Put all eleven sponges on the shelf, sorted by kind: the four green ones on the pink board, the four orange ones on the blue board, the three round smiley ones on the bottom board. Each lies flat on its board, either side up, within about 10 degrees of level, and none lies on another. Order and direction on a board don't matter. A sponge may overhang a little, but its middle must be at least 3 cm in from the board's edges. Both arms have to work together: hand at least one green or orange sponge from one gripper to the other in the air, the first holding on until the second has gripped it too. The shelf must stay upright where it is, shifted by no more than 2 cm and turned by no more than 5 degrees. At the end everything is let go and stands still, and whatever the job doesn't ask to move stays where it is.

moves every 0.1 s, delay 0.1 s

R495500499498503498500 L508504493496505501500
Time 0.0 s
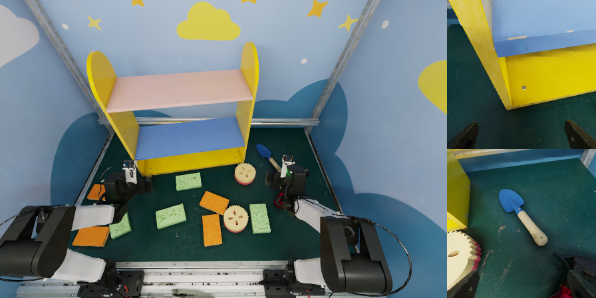C551 R565680363500556583600505496092 L412685361504549587600497497093

R489499497496507496500 L517508486493511501500
R471497499495508496500 L533509470486521502500
R460491503495509497500 L549506456481530503500
R449487507495508498500 L561498453481538504500
R445491507494508499500 L564496456481542505500
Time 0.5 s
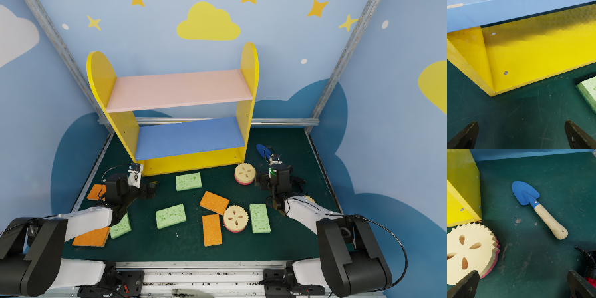C551 R551680362502561579600501496092 L421686353517560578598498480093

R451501507494507500500 L563491472486547505500
R459509508496506500500 L562488484491551505500
R478517507497505500500 L557487500496552503500
R489519507499504499500 L555489509498553501500
R498510506501504500500 L545498513499544500500
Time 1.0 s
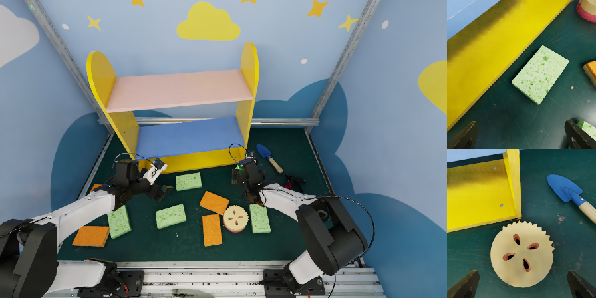C551 R530683364501567574600500498092 L442680351549570553573501432093

R499499507503503501500 L537503514500536499500
R501492508505503501500 L526513506499523499500
R501492508505503501500 L518519502498514499500
R501492507504503501500 L512514496498508498500
R501493506504503501500 L510505497499506497500
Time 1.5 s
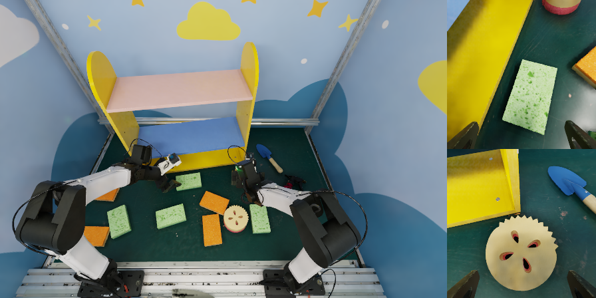C551 R530686364502568573600500497092 L451684359561572534548501412093

R501494505503503500500 L508497498500504496500
R500495505503502500500 L508495499501504496500
R500496504 L508496498500504496500
R499498503 L508496498500504496500
R498499501 L506497499500503497500
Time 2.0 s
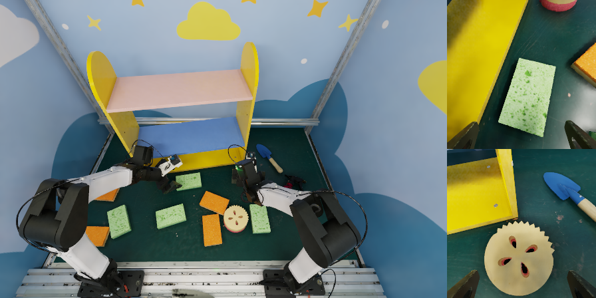C551 R531684366504566575600500494092 L452685358562572533546501411093

L505498499
L503499499
hold
hold
hold
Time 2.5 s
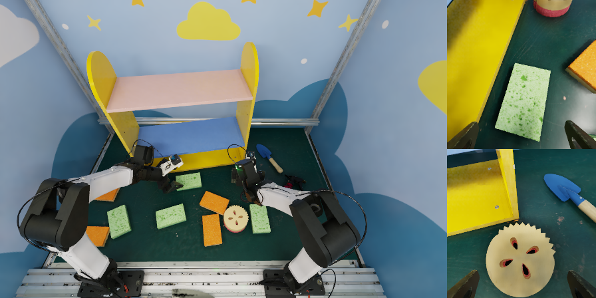C551 R530684366504565576600500494092 L454684358564570531544499410093

hold
R498507503500500501500 L502508505502500500500
R495514507502500502500 L505515510503500500500
R496518504500500501500 L508528511504500500500
R498517500499499500500 L508537510503499500500
R499509498 L505537504502499500500
